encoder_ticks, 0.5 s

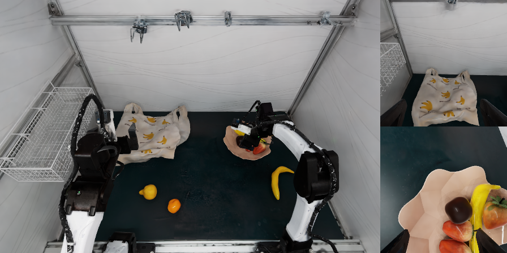R joints 7 111 92 -48 -15 -55, 451 -198 133, 35 32 -88, 87 -45 19, 83. L joints -4 48 66 -28 -4 0, 293 296 408, 99 1 -17, 1 -100 0, 93. Camera -128 74 902, 65 -1 -76, -1 -100 1
2125,3312,3100,1501,1872,1420,83,2003,2590,2795,1727,1998,2046,93

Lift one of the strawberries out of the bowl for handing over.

1983,3531,3468,1353,1803,1403,83,2003,2590,2795,1727,1998,2046,93
